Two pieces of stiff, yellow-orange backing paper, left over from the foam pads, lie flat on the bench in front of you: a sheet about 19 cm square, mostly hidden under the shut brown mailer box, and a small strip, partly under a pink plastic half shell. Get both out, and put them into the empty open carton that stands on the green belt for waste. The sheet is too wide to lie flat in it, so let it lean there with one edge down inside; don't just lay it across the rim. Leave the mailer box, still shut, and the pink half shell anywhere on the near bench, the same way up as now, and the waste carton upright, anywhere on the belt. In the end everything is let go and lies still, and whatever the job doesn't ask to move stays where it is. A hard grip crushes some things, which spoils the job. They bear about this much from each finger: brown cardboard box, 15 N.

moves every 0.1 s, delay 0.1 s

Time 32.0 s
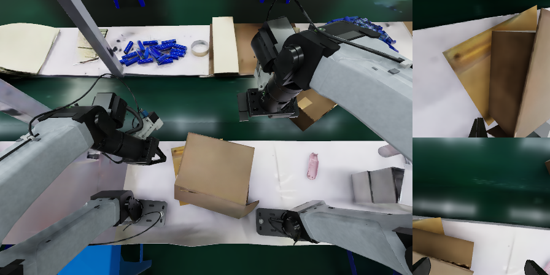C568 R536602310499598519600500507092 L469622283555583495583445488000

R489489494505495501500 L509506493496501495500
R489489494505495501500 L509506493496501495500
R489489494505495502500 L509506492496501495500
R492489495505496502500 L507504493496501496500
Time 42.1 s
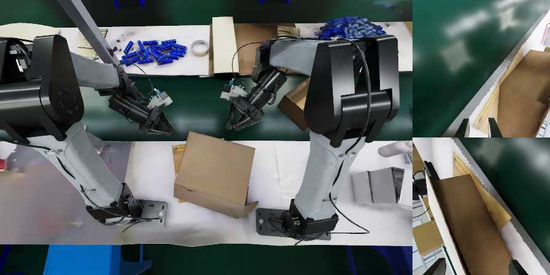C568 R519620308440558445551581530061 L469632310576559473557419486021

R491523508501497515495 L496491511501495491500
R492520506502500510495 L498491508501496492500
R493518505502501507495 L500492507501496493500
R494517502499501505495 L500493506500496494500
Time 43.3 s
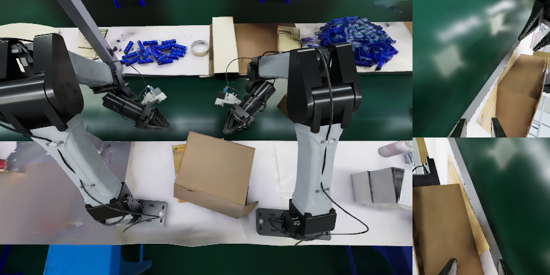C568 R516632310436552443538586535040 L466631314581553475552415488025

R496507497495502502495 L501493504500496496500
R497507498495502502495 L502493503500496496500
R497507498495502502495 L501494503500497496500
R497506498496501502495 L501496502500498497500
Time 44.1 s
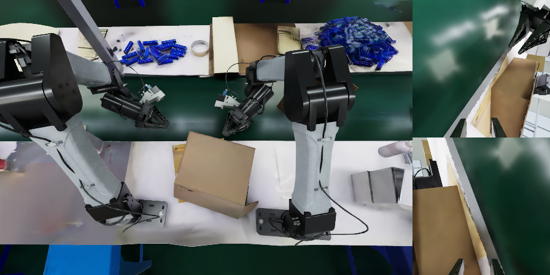C568 R515634309434548442537588530026 L467629315584549479548413490025

hold
hold
hold
hold
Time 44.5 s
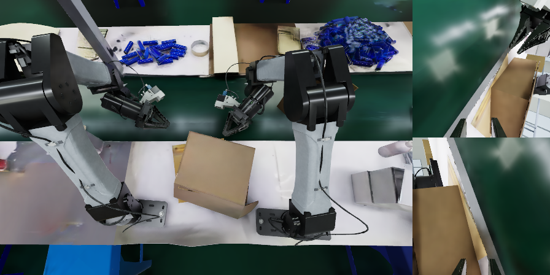C568 R515634309434547442536588531023 L467629315584549479548413490025

R498505498
R496509496
R495510494
R494507491
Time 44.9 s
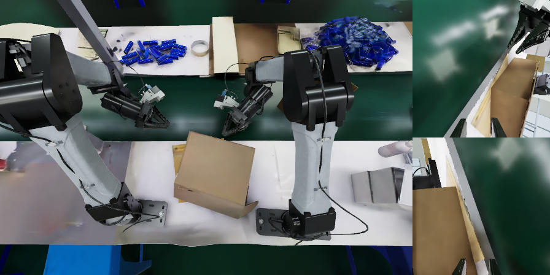C568 R514635309434548442536588533023 L467629315584549479548413490025

R494504491498501499500
R494501493498502499500
R494499493498502499500
R493497494
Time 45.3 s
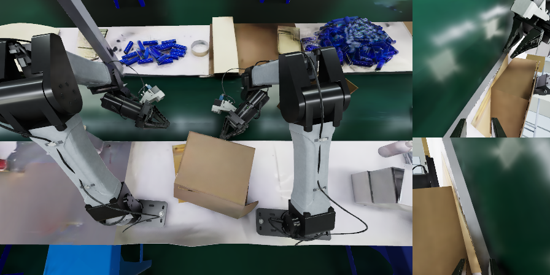C568 R512637306435547441535588532023 L467629315584549479548413490025

R493496495
R495496495
R497496495
R498496495501499497500
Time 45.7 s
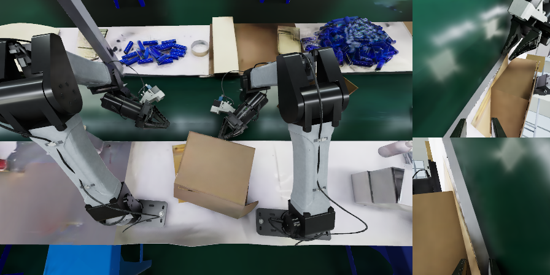C568 R511638306433546442535589530023 L467629315584549479548413490025

R499496495501499497500
R500496495501498497500
R501496495500498497500
R501496495
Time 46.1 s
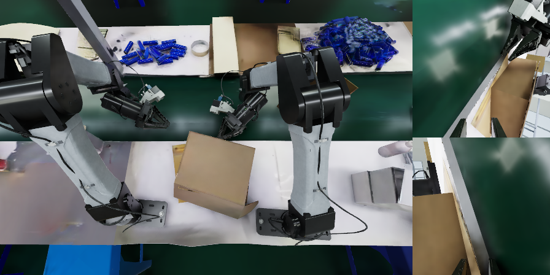C568 R510638306433547443535588531022 L467629315584549479548413490025

R501496496
R501497496
R501498496
R501499496
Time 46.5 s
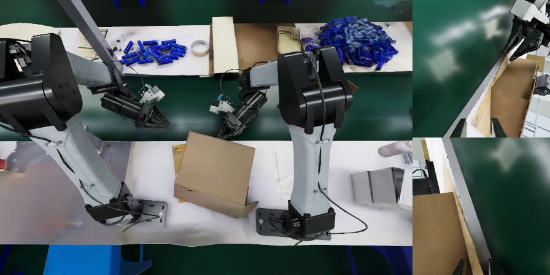C568 R510637306434548443536588532022 L467629315584549479548413490025

R501499496
R501499496
R501499496
R501499496
R501499496
R501499496
R501499496
R501499496
R501496496
R501493495
R501492494498500499493
R501492492498500499493
R500494491498500500492
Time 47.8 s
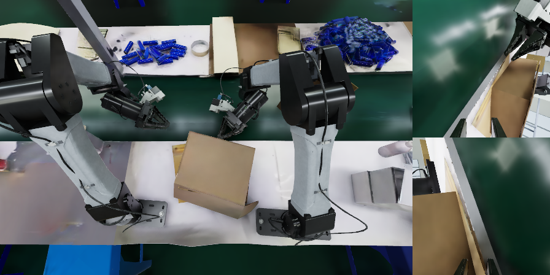C568 R510636306434549443536587533018 L467630315584549478548413490025

R500497491497500500495
R499501501501501501486
R500499509503502502488
R501500510504502502500
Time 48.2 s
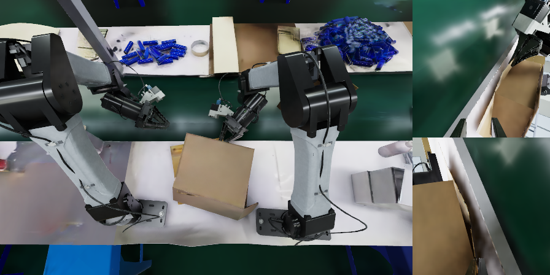C568 R510633300436546439538588528002 L467630315584549478548413490025

R502506511505502501500
R503507511504501501500
R503506511504501501500
R502506510504501501500
R502506510504501501500
R502506510504501501500
R502506510504501501500
R502506510504501501500
R502506510504501501500
R502506510504501501500
R502506510504501501500
R502506510504501501500
R502506510504501501500
R502506510504501501500
R502506510504501501500
R502506510504501501500
R503505514503504502500
R504505519502507503500
R505503522502509503500
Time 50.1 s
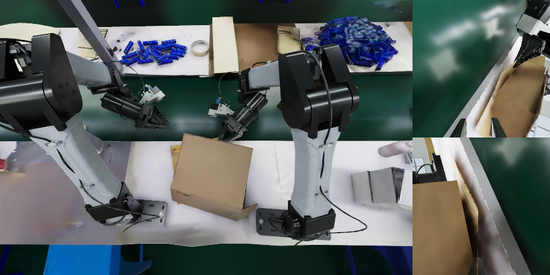C568 R510632300435546439537589527000 L467630315584549478548413490025

R505503524501510504500
R504503524501509504500
R503503523500509504500
R502503520498509504500
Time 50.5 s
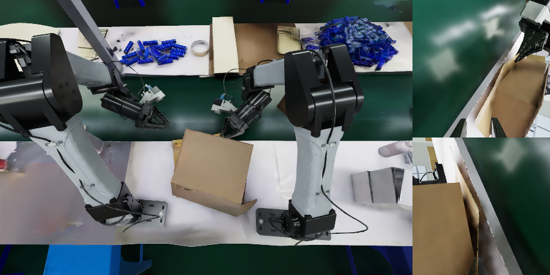C568 R511632304431545444537589526000 L467630315584549478548413490025

R501502519497510504500
R501502517498509504500
R500502514498507504500
R500502512499506503500
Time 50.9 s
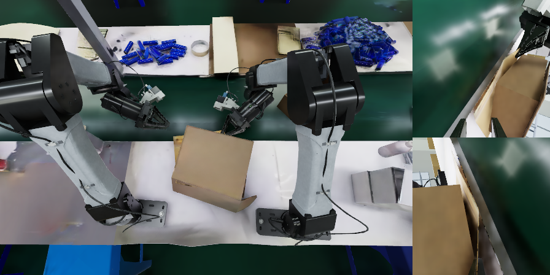C568 R512632306428544447537590524000 L467630315584549478548413490025

R499502510499505503500
R499502510499505503500
R499502510499505503500
R499502509499504503500
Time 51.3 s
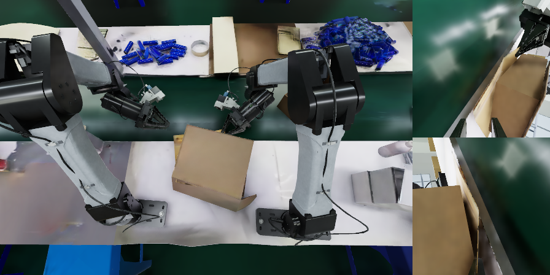C568 R512632307426543448537590523000 L467630315584549478548413490025

R499501506499502502500
R499501503
R500500501
hold
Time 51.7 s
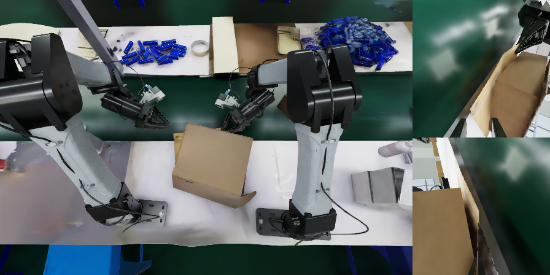C568 R511633309424541450536591520000 L467630315584549478548413490025

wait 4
R501501503501501499500
R502502507502502498500
R503502511502503498500
R503502514502503497500
R503502512502502497500
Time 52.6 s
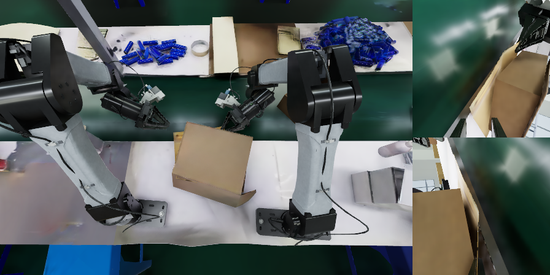C568 R511633311423542451537591521000 L467630315584549478548413490025

R503503506501501497500
R502503498498501497514
R501505497498500497511
R501505495498500498518
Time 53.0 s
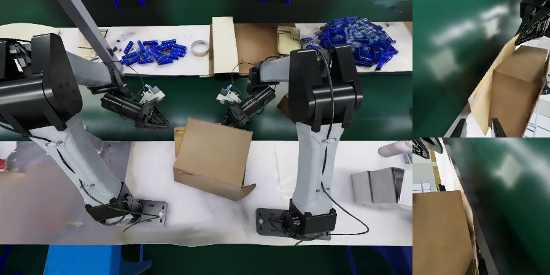C568 R512634315423545455538590524008 L467630315584549478548413490025

R501505494497499498510
R509503498497499498506
R518501503497499498500
R523495507500500497500
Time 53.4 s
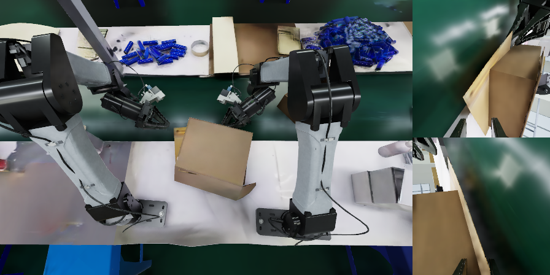C568 R513635316423545455539590522022 L467630315584549478548413490025

R523491508503499495500
R515481503507500489500
R508473499511501484500
R503460496513503480515
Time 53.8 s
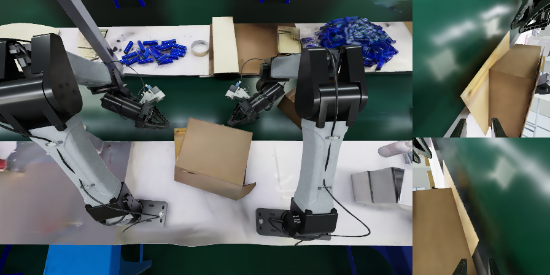C568 R520635320424551459544586525022 L467630315584549478548413490025

R501452495512505479515
R497457492510506478518
R495465489509507477512
R493468488508508476517
